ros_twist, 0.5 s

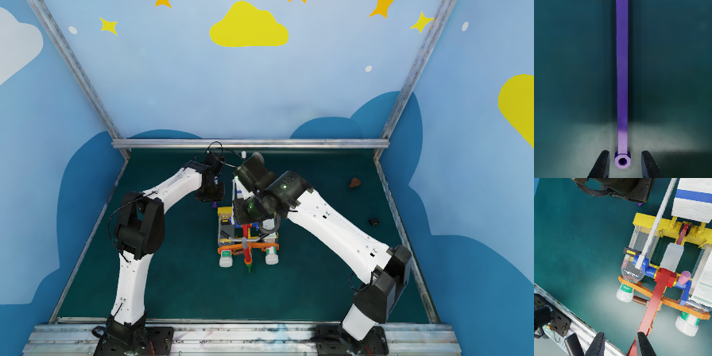R 263 5 251, 24 46 -85, 38 -85 -36, 24. L 471 138 36, 27 1 -96, 5 -100 0, 25. Camera -99 -61 871, 63 -1 -78, -1 -100 0

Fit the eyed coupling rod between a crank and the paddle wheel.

right_twist: {linear: {x: 0.000, y: 0.000, z: 0.000}, angular: {x: 0.00, y: 0.00, z: 0.00}}
right_gripper: {position: 0.024}
left_twist: {linear: {x: 0.001, y: 0.003, z: -0.015}, angular: {x: 0.00, y: 0.00, z: 0.00}}
left_gripper: {position: 0.025}
